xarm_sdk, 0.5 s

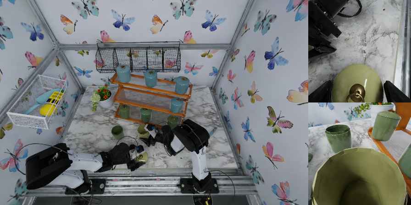R 291 0 46, 40 87 -27, 91 -42 -2, 78. L 148 14 31, 27 -73 -63, -94 -34 -1, 79. Camera -122 -59 872, 63 -1 -78, -1 -100 0
right.set_servo_cartesian([290.9, 0.2, 45.8, -176.7, -74.2, 61.9])
right.set_gripper_position(748)
left.set_servo_cartesian([148.3, 14.4, 30.7, -178.8, -51.1, -71.1])
left.set_gripper_position(754)

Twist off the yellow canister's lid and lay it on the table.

right.set_servo_cartesian([294.4, 2.5, 42.7, -177.7, -75.9, 61.7])
right.set_gripper_position(353)
left.set_servo_cartesian([145.5, 7.7, 18.5, -180.2, -53.2, -71.5])
left.set_gripper_position(364)
